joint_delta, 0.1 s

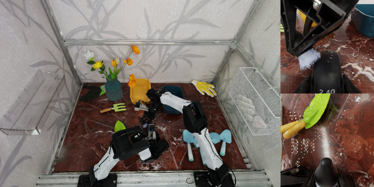R joints 37 141 117 -63 -42 -38, 339 56 54, -35 58 -74, 86 -13 -50, 35. L joints -67 124 44 38 -63 -39, 287 14 22, 95 4 -31, 4 -100 0, 51. Camera -155 98 900, 66 -3 -75, -2 -100 1

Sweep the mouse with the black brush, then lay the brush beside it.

R518501476553550499465 L500500500500500500459
